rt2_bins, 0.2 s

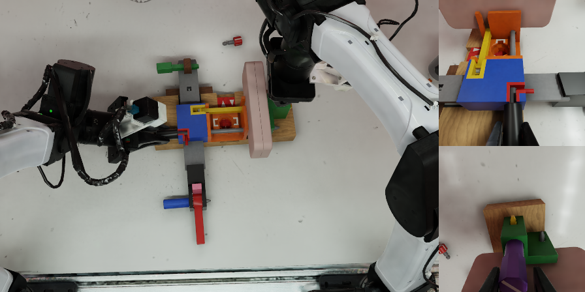R 329 -141 123, -1 3 -100, -100 3 1, 33. L 279 63 53, 6 -86 -50, -100 -6 -1, 16. Camera 0 0 854, 31 -5 -95, -3 -100 4

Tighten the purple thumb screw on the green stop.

0 128 128 128 128 129 177 163 130 128 129 127 126 126 255
